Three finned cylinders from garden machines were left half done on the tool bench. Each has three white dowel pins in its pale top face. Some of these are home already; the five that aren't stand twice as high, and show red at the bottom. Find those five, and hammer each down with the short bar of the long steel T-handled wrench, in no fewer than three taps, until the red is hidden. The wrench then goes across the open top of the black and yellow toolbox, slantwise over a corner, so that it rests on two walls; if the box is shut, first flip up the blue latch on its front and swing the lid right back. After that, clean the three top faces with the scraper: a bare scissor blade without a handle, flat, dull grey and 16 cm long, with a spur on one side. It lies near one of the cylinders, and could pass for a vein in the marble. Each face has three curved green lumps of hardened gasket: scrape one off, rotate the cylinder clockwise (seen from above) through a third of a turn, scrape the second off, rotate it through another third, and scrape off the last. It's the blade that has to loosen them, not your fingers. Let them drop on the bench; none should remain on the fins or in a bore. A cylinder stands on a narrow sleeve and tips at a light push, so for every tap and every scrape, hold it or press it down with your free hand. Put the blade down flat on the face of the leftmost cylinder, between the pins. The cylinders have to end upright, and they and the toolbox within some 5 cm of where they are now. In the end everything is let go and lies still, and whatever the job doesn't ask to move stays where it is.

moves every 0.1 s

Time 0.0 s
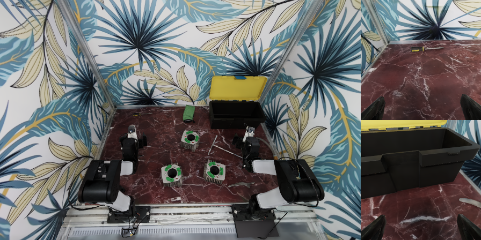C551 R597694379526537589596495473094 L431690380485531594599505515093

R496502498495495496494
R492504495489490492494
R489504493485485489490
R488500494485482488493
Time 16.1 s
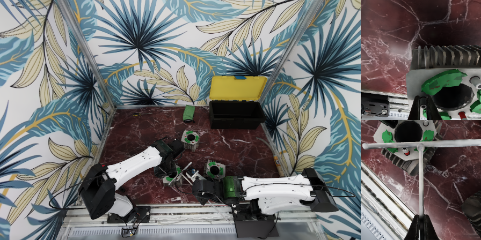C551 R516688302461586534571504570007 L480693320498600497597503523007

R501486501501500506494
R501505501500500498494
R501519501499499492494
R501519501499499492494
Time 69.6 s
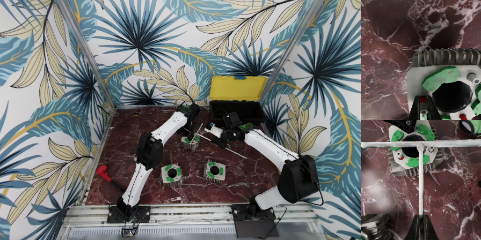C551 R544686364456585529550496586007 L507693379503599513597500476007

R500523499493500497494
R500514499496500498494
R501491499503500501494
R501479499506500502494
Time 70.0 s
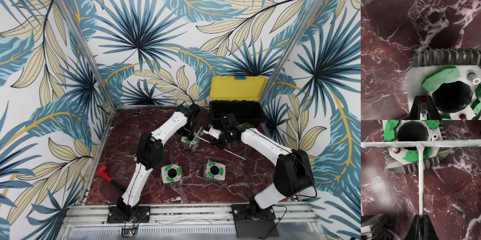C551 R544691364458587525550500586007 L507693379503599513597500476007

R501478499506500502494
R501479499506500502494
R501497499501500500494
R501515498495500499494
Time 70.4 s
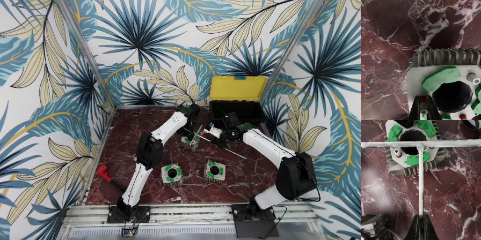C551 R544688364457586527550497586007 L507693379503599513597500476007

R501515498495500499494
R500513498496500499494
R500494498502500501494
R500480498506500502494
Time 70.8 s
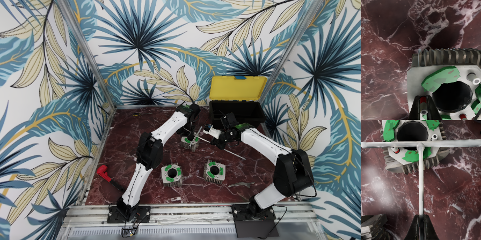C551 R544691364458587525550500586007 L507693379503599513597500476007

R500480498506500502494
R500481498506500502494
R501497498501500501494
R501511498496500499494
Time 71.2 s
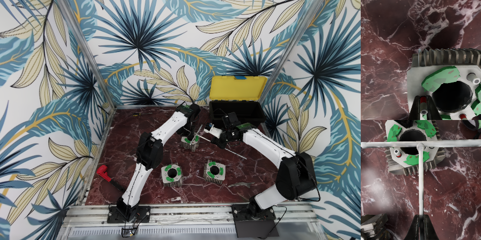C551 R544688364457586528550497586007 L507693379503599513597500476007

R501518498494500498494
R500516498495500499494
R500509498497500499494
R500497498501500501494
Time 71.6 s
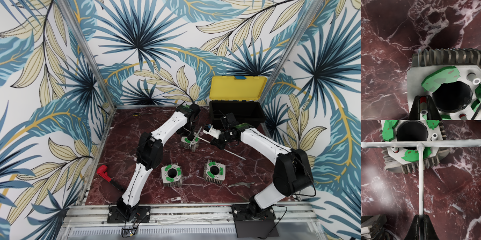C551 R544692364458588524550500586007 L507693379503599513597500476007

R500492498502500501494
R501489498503500501494
R500486498504500502494
R500483498505500502494
R500483498505500502494
R501483498505500502494
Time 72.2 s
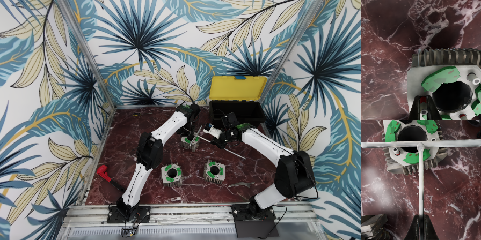C551 R544689364458587526550498586007 L507693379503599513597500476007

R501484498505500502494
R501486498504500502494
R500488498503500501494
R500491497
